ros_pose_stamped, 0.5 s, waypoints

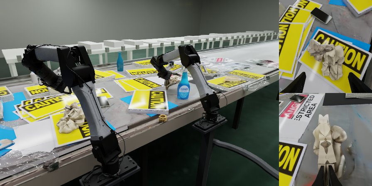R 504 -477 111, 21 -73 -65, -98 -17 -13, 10. L 425 331 219, 34 -55 -77, -92 -37 -14, 79. Camera -490 542 534, 75 -56 -36, -60 -80 0
right_pose: {position: {x: 0.5036, y: -0.4769, z: 0.1114}, orientation: {x: 0.677, y: -0.606, z: 0.355, w: 0.220}}
right_gripper: {position: 0.0097}
left_pose: {position: {x: 0.4247, y: 0.3310, z: 0.2190}, orientation: {x: 0.767, y: -0.543, z: 0.315, w: 0.134}}
left_gripper: {position: 0.0792}

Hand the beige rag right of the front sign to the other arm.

right_pose: {position: {x: 0.5070, y: -0.4523, z: 0.1892}, orientation: {x: 0.766, y: -0.468, z: 0.404, w: 0.177}}
right_gripper: {position: 0.0000}
left_pose: {position: {x: 0.4248, y: 0.3323, z: 0.2170}, orientation: {x: 0.768, y: -0.541, z: 0.314, w: 0.137}}
left_gripper: {position: 0.0802}
